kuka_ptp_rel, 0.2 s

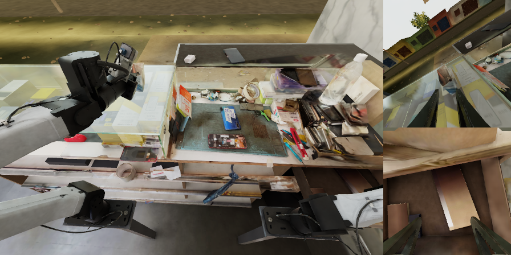R joints -88 115 66 -43 -30 -80, 95 -633 -15, 50 6 -87, -12 -98 -14, 90. L joints -19 58 43 4 -14 26, 359 228 283, 98 -8 -19, -17 -86 -48, 32. Camera -90 -1 549, 64 5 -77, 5 -100 -2

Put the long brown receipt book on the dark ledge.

R: PTP_REL {A1 -0.93, A2 3.53, A3 2.69, A4 -1.83, A5 -3.80, A6 -6.60}
R: GRIP(90.3)
L: GRIP(31.8)
